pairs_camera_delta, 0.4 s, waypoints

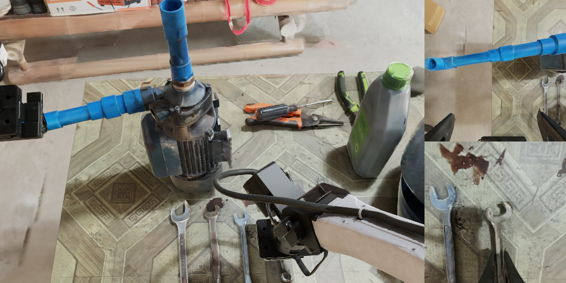R 125 191 796, 0 36 93, 100 -6 3, 10. L -293 -18 617, -1 21 98, 100 -8 3, 92. Camera 774, 0 -61 -79

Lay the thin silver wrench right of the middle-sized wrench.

R: position x=-3 y=+8 z=+8 rotation rx=+0.0 ry=-0.7 rz=+0.6 grip=-10 | L: position x=+0 y=+0 z=+0 rotation rx=+0.1 ry=+0.0 rz=+0.0
